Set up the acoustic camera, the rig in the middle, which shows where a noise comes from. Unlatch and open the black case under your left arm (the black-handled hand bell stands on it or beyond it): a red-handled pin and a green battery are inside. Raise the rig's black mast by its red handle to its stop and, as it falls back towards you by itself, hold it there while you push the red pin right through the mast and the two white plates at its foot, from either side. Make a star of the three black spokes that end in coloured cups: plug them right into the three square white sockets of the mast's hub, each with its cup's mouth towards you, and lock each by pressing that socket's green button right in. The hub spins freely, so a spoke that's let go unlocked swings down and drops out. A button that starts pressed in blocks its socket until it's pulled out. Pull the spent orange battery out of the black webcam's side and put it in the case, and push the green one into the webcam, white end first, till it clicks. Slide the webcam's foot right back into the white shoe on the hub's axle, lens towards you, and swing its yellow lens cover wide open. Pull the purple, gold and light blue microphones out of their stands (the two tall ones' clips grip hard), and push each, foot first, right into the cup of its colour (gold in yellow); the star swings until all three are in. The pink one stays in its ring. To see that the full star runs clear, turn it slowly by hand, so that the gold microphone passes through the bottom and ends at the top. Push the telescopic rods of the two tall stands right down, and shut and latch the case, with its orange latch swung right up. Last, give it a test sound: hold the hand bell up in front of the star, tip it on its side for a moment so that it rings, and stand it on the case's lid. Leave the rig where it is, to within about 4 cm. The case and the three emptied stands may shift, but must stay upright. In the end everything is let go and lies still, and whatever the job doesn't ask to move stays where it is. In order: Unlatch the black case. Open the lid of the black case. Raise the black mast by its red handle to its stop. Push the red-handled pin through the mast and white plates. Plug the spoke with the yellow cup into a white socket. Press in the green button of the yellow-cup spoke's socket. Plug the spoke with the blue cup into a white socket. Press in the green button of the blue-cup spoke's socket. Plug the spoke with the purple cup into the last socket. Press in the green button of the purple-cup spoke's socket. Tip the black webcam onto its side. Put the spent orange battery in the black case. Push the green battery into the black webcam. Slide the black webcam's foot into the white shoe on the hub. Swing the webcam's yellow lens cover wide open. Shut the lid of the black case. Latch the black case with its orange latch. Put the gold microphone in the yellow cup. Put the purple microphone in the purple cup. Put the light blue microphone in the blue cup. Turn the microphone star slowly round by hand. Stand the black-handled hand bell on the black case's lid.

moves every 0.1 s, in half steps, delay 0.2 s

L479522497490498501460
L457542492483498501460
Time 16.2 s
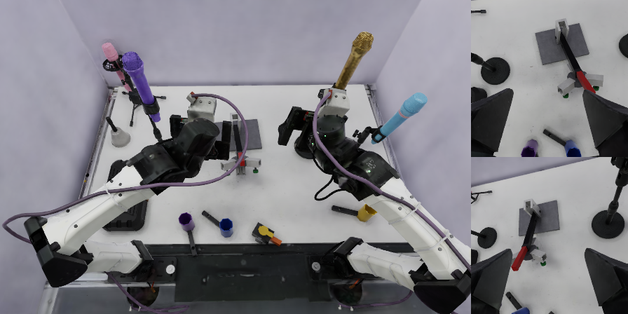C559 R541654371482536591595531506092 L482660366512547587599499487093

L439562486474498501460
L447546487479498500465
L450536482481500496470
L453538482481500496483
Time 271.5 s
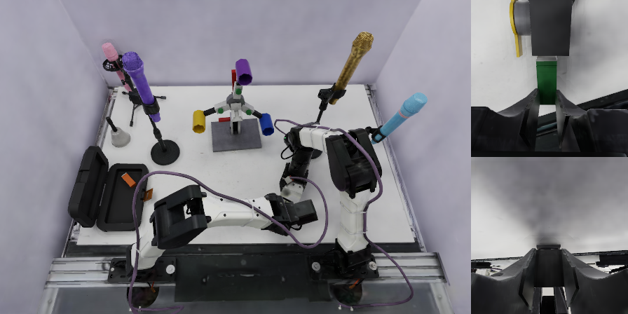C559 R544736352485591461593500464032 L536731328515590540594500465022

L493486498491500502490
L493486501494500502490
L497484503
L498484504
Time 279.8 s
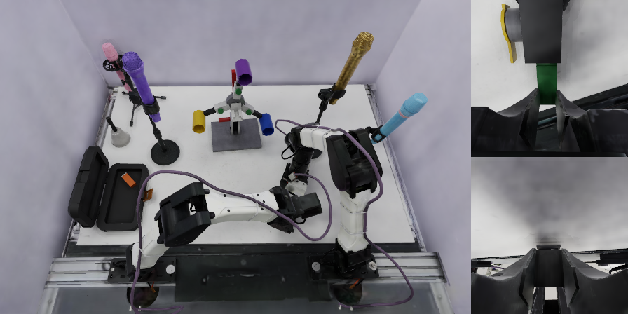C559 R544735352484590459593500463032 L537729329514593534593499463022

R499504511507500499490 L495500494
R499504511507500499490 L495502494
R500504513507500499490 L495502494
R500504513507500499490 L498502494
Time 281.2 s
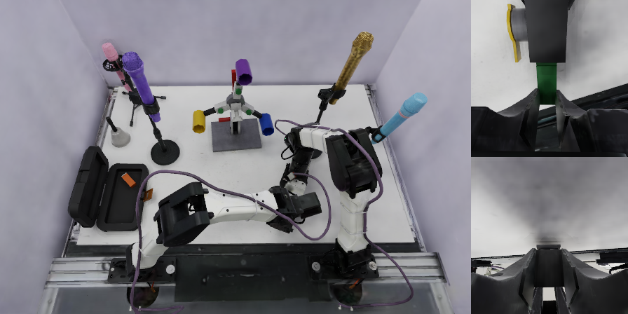C559 R544735352484590459593500463032 L536729329513593534593500464022

R501502507 L500502494
R501500504 L502502496
L500502494
L502502496
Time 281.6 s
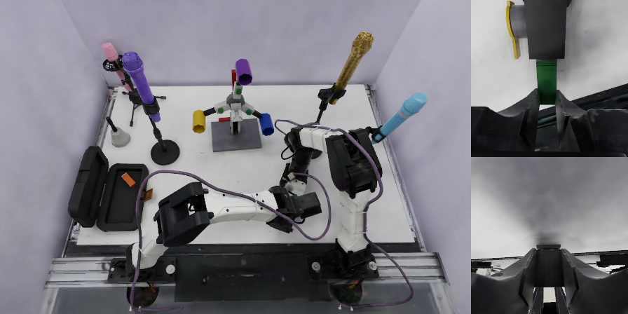C559 R544736352484591461593500464032 L536729329513593534593500464022

L502502496
L502496496499500498490
L502492496502498499490
L500492497
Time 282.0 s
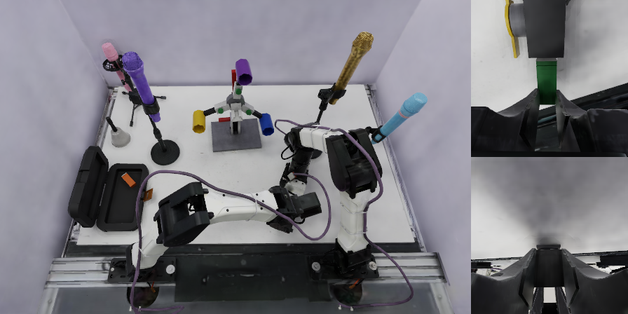C559 R544736352484591461593500464032 L536729329513593533593500464022

L500494497
L502494499
L503492497
L502492499
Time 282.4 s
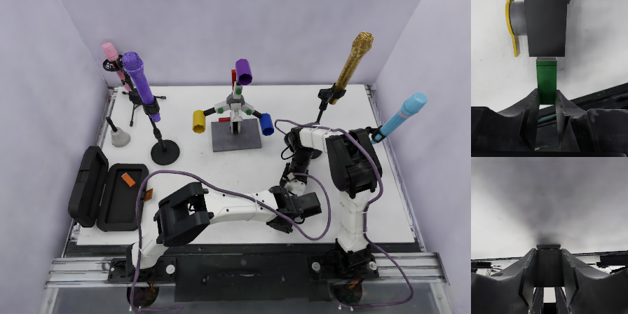C559 R544736352484591461593500464032 L536729328513594533593500464022

L502492499
L501494502
hold
hold
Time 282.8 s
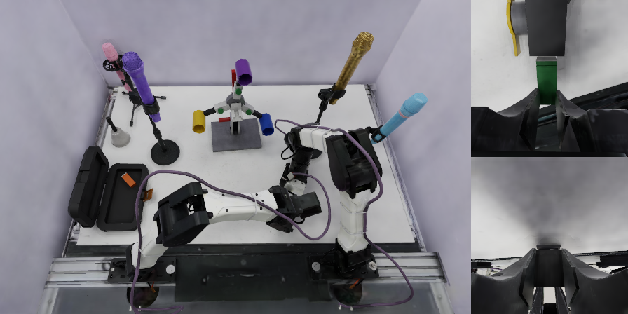C559 R544736352484591461593500464032 L536728328513593533594499465022

hold
hold
hold
hold
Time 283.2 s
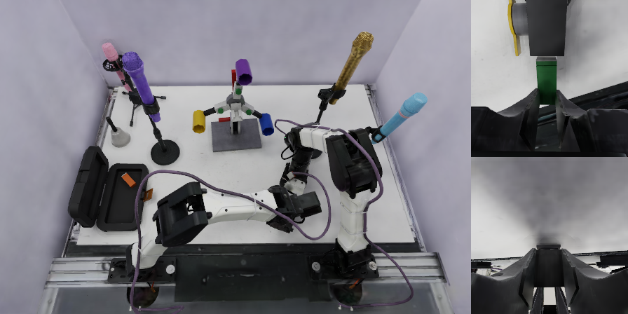C559 R544736352484591461593501464032 L536728329513593534594499465022

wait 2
L502504499
L500506497502502499490
L500506497
L502506499
L502504499
hold
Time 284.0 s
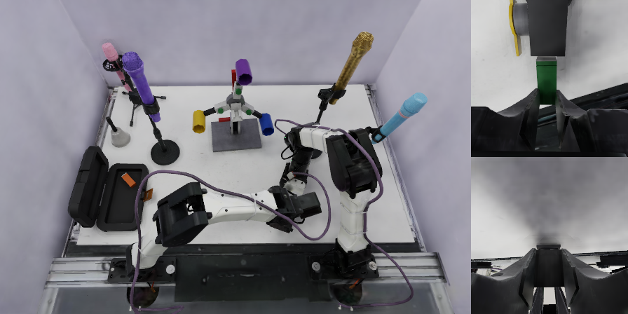C559 R544735353484591461593501464032 L536728329513593534594500465022

hold
hold
hold
L503496500
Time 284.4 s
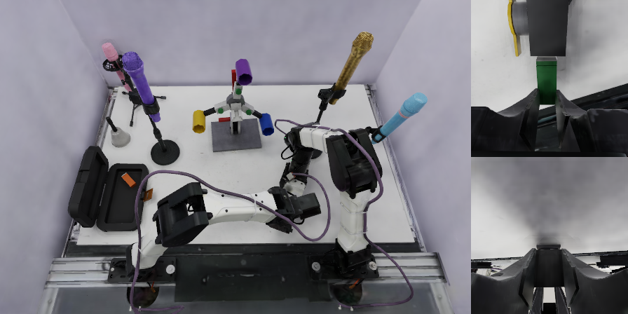C559 R544735353484591461593501464032 L536729329513593535594500465022

hold
hold
hold
hold
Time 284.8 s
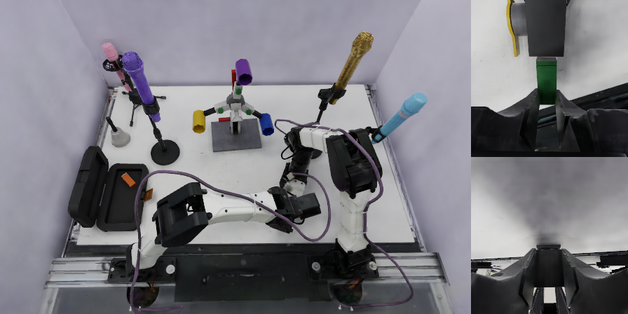C559 R544735353484591461593501464032 L536728329514593535594499465022

hold
L501502502
L503500503
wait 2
L503500503
hold
L503500503
L504500505
L504500507
L505502509
L503504510
L502508512
L502510514
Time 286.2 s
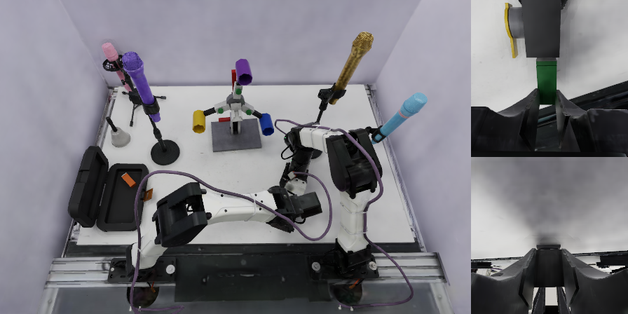C559 R544735353484591461593501464032 L538727329516592535593498464022

L500514518
L501518523
L502522524
L502524524
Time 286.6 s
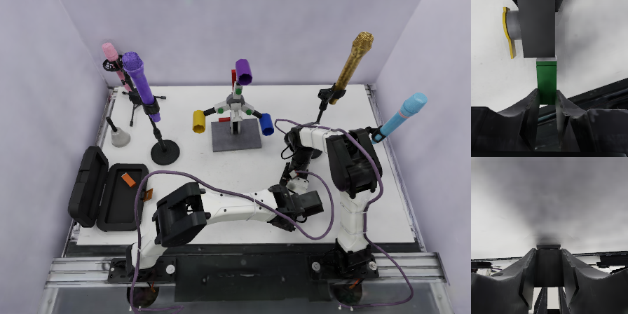C559 R544735353484591461593501464032 L538725329516592535593498463022

L502524521
R500500494 L502522521
R500500494 L502522521
R500500494 L502522521
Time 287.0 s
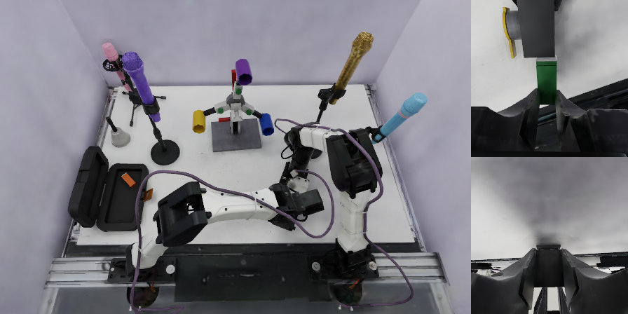C559 R544736353484591462593501464032 L538725330516592535593498462022

R499500493 L503520519
R498498491 L501516517
R498498491 L503506513
R499498490 L508498512
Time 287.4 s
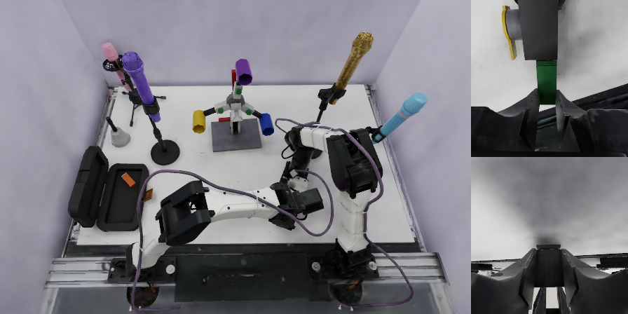C559 R544736354484592463593501463032 L538729331513594533593500463022

R499500493 L508494504
L501498486
L499500483
L498500486
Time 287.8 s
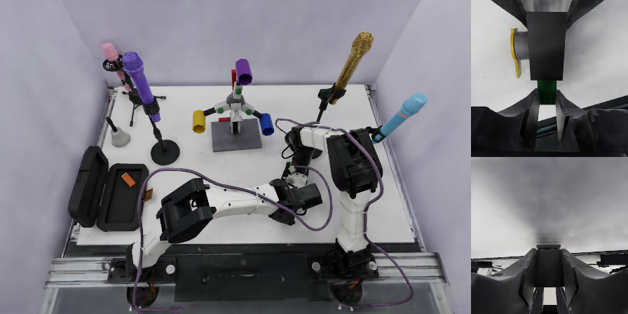C559 R544735353484591461593501463032 L539728335515592535594498465022

L495500488
L497500490
L497500490
L495500491
L495500491
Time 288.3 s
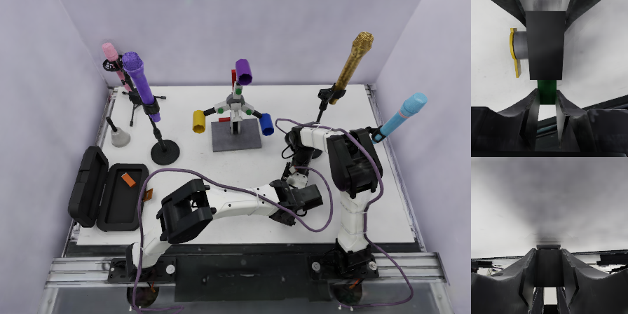C559 R544735353484591461593501463032 L539728334515592536594499465022

R498504501 L496500493
R500504503 L495500494
R500504503 L496500495
R500504503 L497500497
R500502503
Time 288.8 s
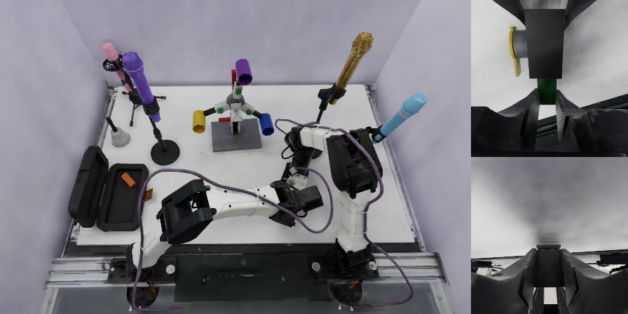C559 R544735352484590461593501463032 L539728334514592536593499464022

R500502503
hold
hold
hold
hold
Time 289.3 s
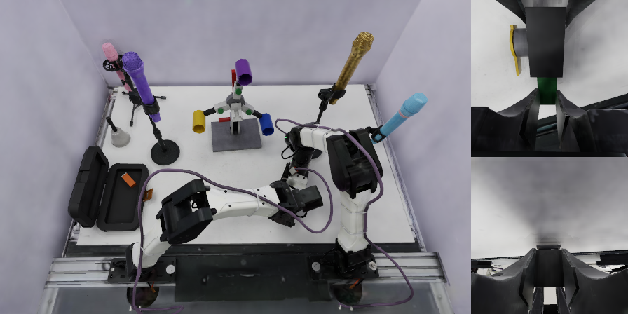C559 R544735353484591461593501463032 L538728333514593535593500464022

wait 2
L503498510502500499490
L507496520503500497490
L511494525
L511496519
L513496525505500496490
L516496531507500496490
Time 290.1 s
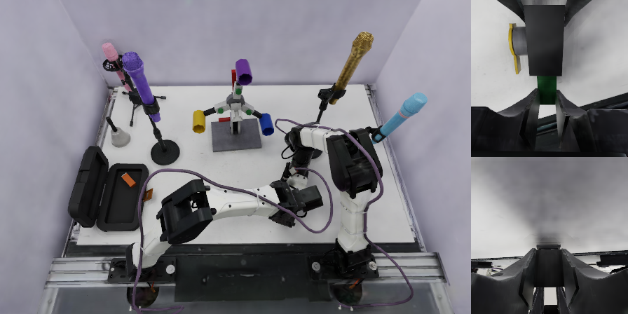C559 R544735353484591461593501463032 L538728333514593535593499464022

L516496531507500496490
L515496530507500496490
L515496527507500496490
L513496525507500496490
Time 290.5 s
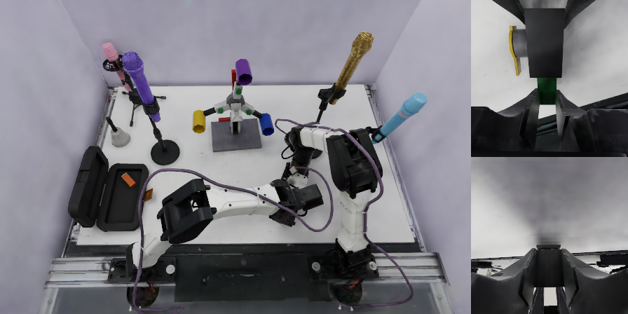C559 R544735353484591461593501463032 L539728334514593534593499464022

L513496525507500496490
L511498519506500498490
L509500514504502499490
L506500508
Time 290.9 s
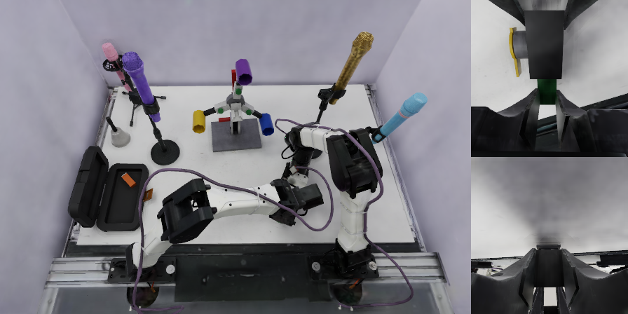C559 R544735353484591461593501463032 L539728334514593534593500464022

L505500509
L505498509
L505498509
L505500509
L505500509
L505498509
L505500509
L506500508
L506500508
L506500508
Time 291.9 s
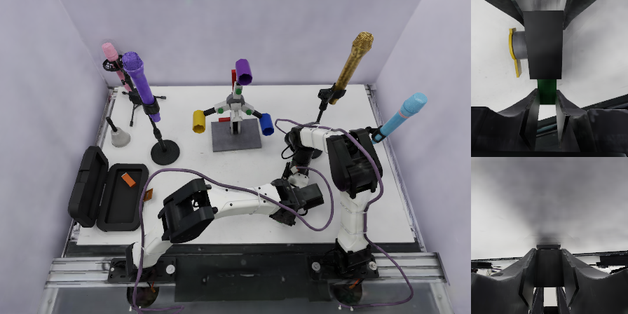C559 R544735353484591461593501463032 L539728334514593534593500463022

L506500508
L506500508
L506500508
L510496518505496496490
L513494528506496495490
L514492532508494494490
L515488530508496494490
R500498494 L516486528508496494490
R500498494 L514486522506496495490
R500498494 L511486519506496495490
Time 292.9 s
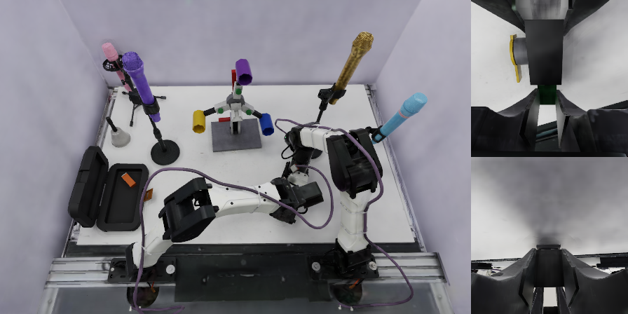C559 R544736354484591463593501464032 L539729337514592536593500464022

R500498494 L513486518506496495490
R500498494 L511486519506496495490
R500498494 L509488514503498497490
R500498494 L506490508
R500498494 L504492502500500500490
R500498494 L502494499498500501490
R500498494 L500496494
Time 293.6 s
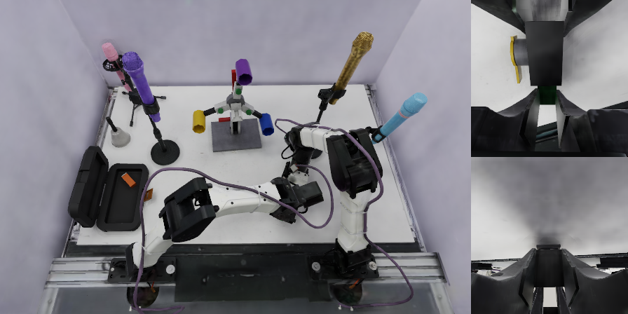C559 R544736354484591463593501464032 L539729337514592536593500464022

R500498494 L499496496
R500498494 L499496496
R500498494 L499496496
R500498494 L499496496
R500498494 L499496496
R500498494 L499496496
R500498494 L499496496
R500498497 L499496496
L500496497
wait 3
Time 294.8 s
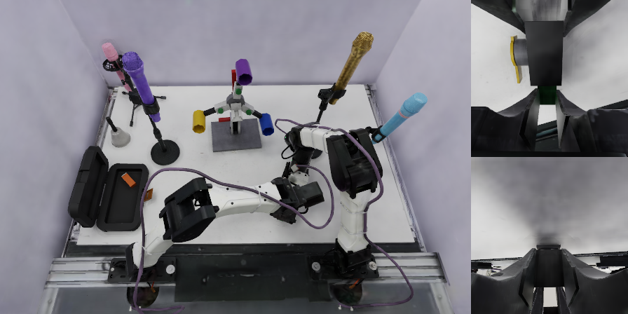C559 R544735353484591461593501463032 L539729336514593535593500463022

hold
hold
R501502502502500499515 L500500500498500501540
R501502502502500499515 L500500500498500501540
R500502503502500499515 L498502501498500501540
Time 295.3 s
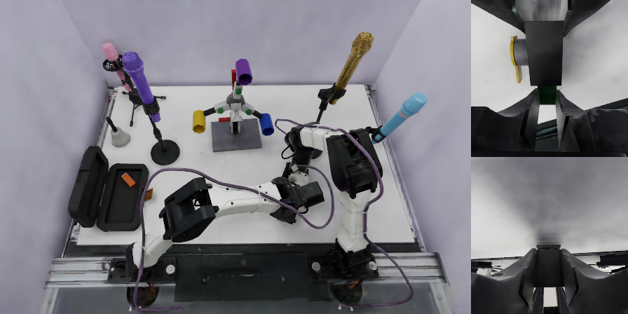C559 R544735353484591461593501463032 L539728336514593535593500463023

R499508514507500499500 L484516487492502506522
R498512520512500498500 L476524478491502511518
R500512521512500498500 L475524477491502511512
R500512521513498500500 L476524478491502511500
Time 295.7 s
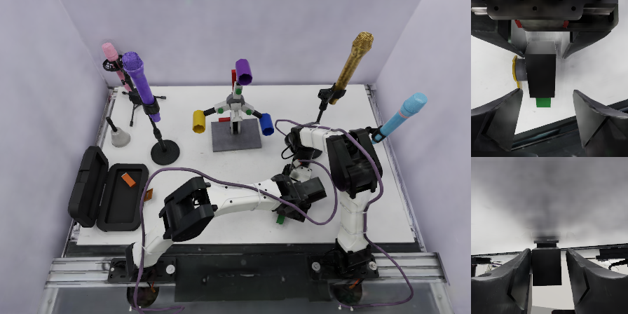C559 R544734350484589457593499463046 L542725339518590539593497464078

R500510518510498499500 L478520480492502509500
R502508514507498499500 L486514483492502506500
R507478518 L494508487495502504500
R512448527 L499502493
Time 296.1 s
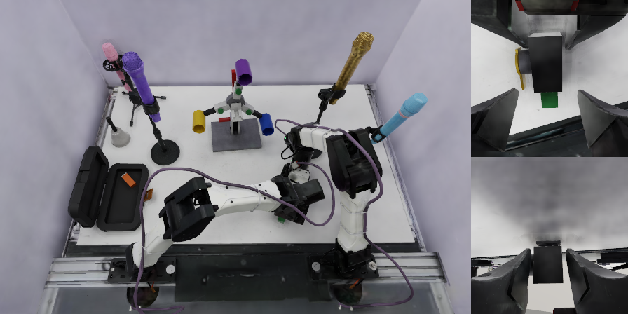C559 R544735352484590460593500463046 L539728338514592536593500464079

R521440537509500498500 L502502496
R531442539513502494500
R551472520517494489500 L498472491
R563490510520484483500 L493442480
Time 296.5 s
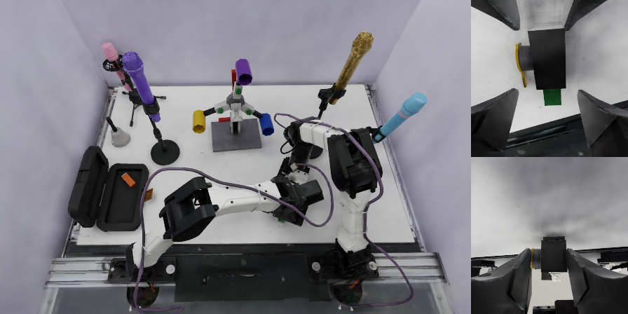C559 R544731357485592464593501463046 L539729337513593535593500464079

R549492506518484487500 L495442481
R553496495517490483500 L487418490507510486500
R558496491516498481500 L480394504511518475500
R553492489516500481500 L478390511512518471500
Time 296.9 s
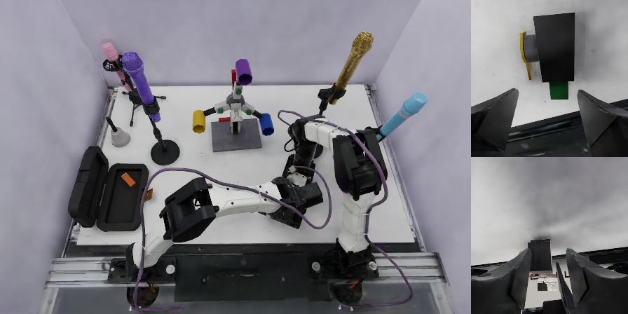C559 R550732358493595469594496467046 L536729334508594533593505464079

R558484488514512480500 L481390524516530463500
R559480487515520477500 L482408541518536456500
R557484468502522487500 L479436544521544456500
R552486453493518498500 L494440542522548452500
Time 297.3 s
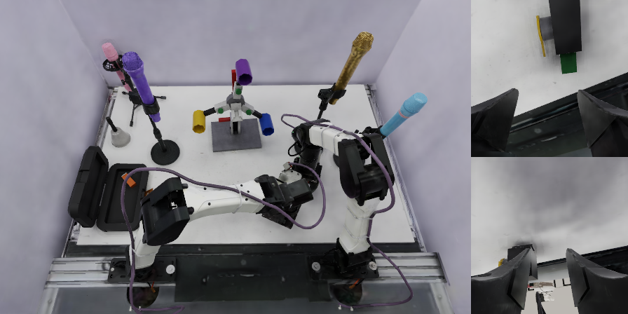C559 R557732355501596474593489465046 L528718334521592534589497454079

R533486449485508513500 L524442535526552447500
R515482443479500525500 L543444526527554446500
R493470443480492535500 L549448524527554446500
R480460439480486541500 L549450524529554444500
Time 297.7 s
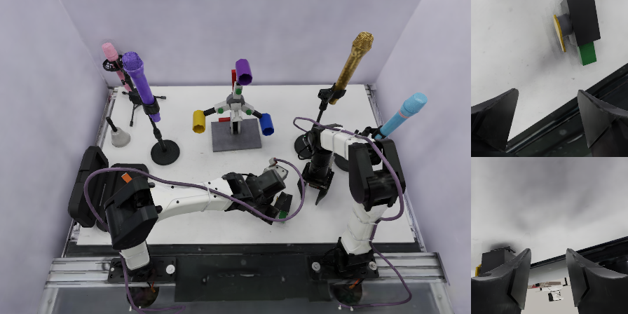C559 R564732350500595469590487458046 L522717337539586532578487439079

R482460450484488534500 L549446524528554443500
R487466463489492525500 L548442522529554441500
R497472474493496516500 L551436523531554440500
R500478479493498511500 L550432518532556439500
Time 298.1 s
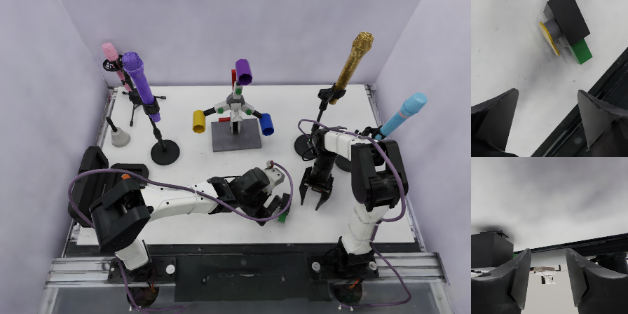C559 R561729345488592463593497463046 L522720338558578525561479424079

R502478480494500508500 L548430517534556438500
R502480480495500507500 L545430517534556438500
R503482482495500504500 L544428515534556438500
R502488487 L542434512535556439500
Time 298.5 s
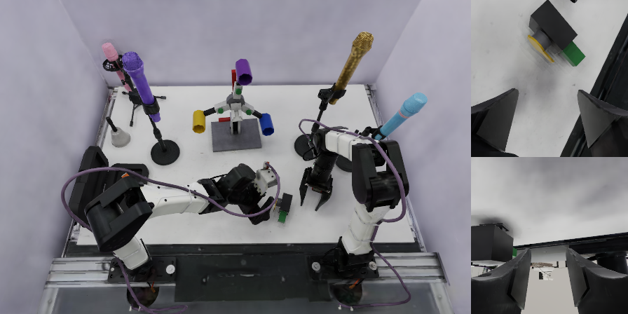C559 R561728344486591462593500464046 L524720339575564515540473412079

R500494494 L537444510535558442500
L532456504532558444500
L531464505533558446500
L531464505532558444500
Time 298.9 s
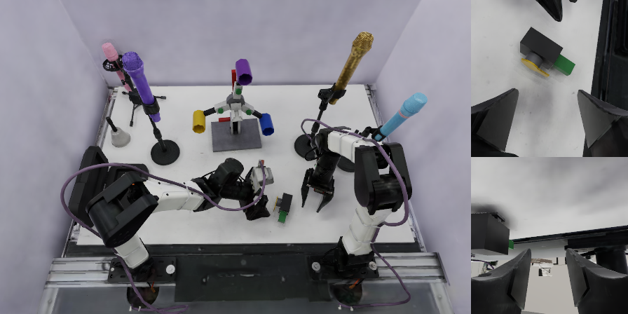C559 R561726342484590460593500464046 L527718342589546501515474404079

R500504503 L536476512534556445500
L539482515533554446500
L538472517532544452500
L539460522532538454500
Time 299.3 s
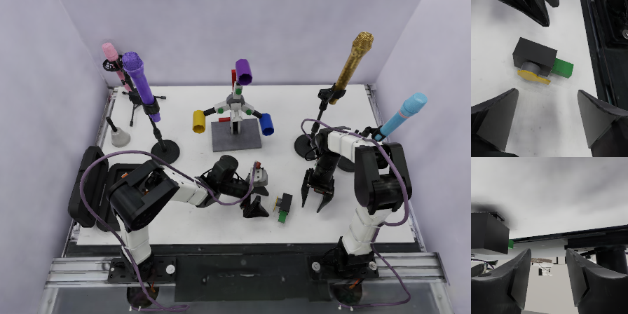C559 R561726342484590460593500464046 L529724342594531483491477403079

L537450522533530459500
L533456524532526463500
L527468522527522470500
L522472520522520473500
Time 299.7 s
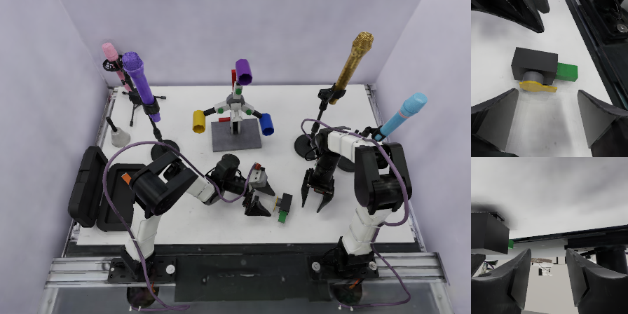C559 R561726342484590460593500464046 L533725344594520473475484404079

L520474520521518475500
L518474519521516475500
L517476520520514478500
L514474517519512479500
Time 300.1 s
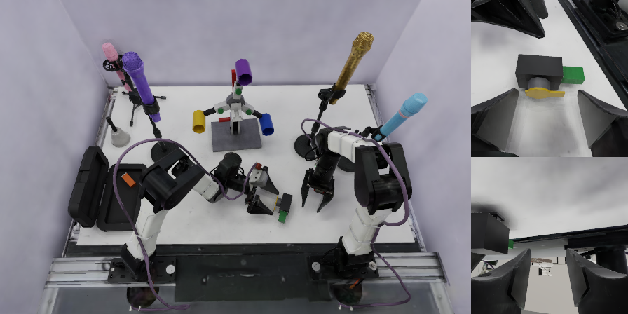C559 R561726342484590460593500464046 L535726345593515467469488406079

L513468515519510482500
L510466515517508483500
L509468514516506484500
L507468515514504486500
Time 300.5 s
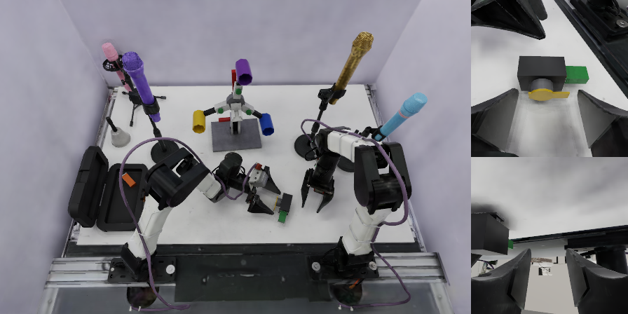C559 R561726342485590460593500464046 L536727346592513464465491407079

L507470515515504487500
L506474513512504490500
L505482509509502492500
L503490503506502495500
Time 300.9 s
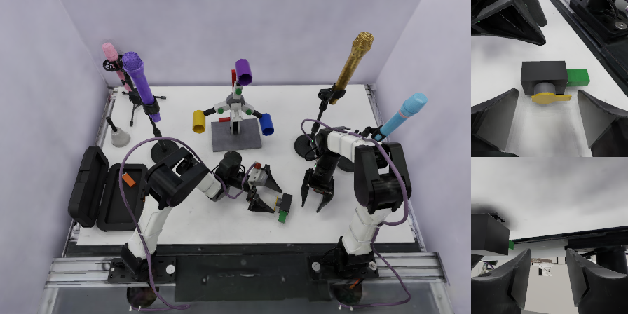C559 R561726342484590460593500464046 L536724347593511464464496407079

L502496499
hold
hold
hold
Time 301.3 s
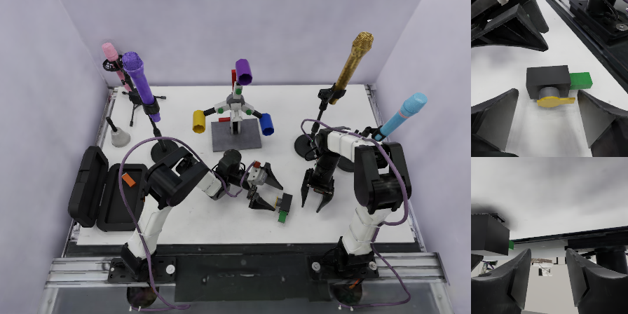C559 R561726342484590460593500464046 L537723348592509463463500407079

hold
L513504494498494501500
L524504488498488501500
L532506486498486501500
L534508484497484503500
L522512486493486504500
L516516491491488505500
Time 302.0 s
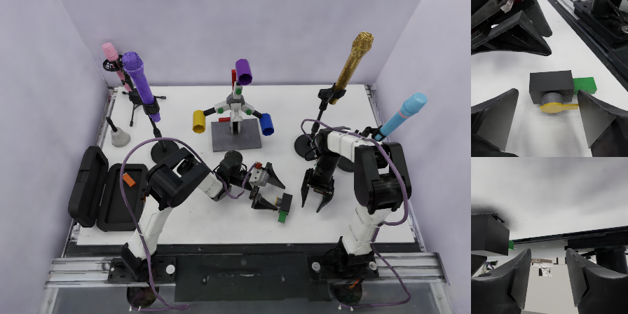C559 R561726342485591460593500464046 L540722347594509466465504406079

L512518495491490505500
L515522493491492508500
L519520489491494508500
L522516489491494505500
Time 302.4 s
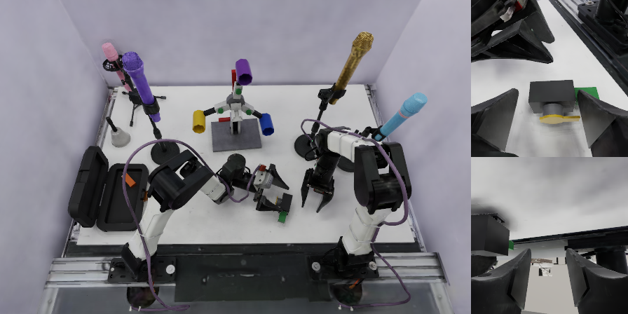C559 R561726342485591460593500464046 L542722347595509469468504405079

L518514493491494505500
L513514497491494505500
L508510501493494504500
L508508501494496502500
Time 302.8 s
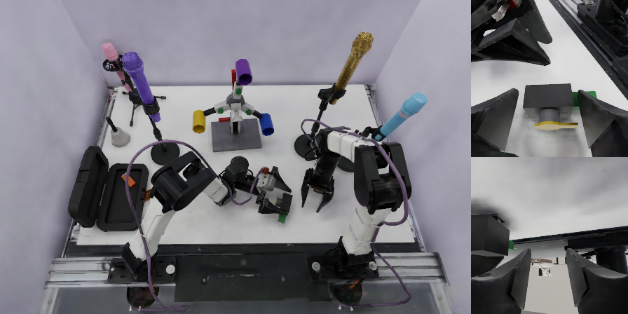C559 R561726342485591460593500464046 L544723345595509469468502405079

L507506499495496504500
L507506499495496504500
L507506499495496504500
L506506498495498504500
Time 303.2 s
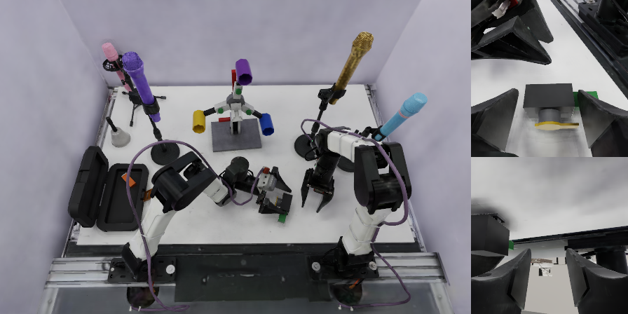C559 R561726342485591460593500464046 L545723345595509470469502405079

L502504499
L500506500
L497506500
L497504500
